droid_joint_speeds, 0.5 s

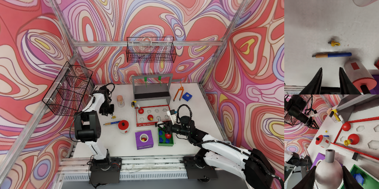R joints 39 54 20 11 -20 37, 205 -61 154, 44 81 -38, 49 -57 -66, 50. L joints 2 101 79 -67 1 -4, 322 315 104, 1 -3 -100, 11 -99 3, 35. Camera -140 69 891, 64 -1 -77, -2 -100 -1

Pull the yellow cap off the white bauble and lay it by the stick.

[0.00, 0.00, 0.00, 0.00, 0.00, 0.00, 0.50, 0.01, -0.05, -0.06, 0.00, -0.04, -0.72, 0.62]
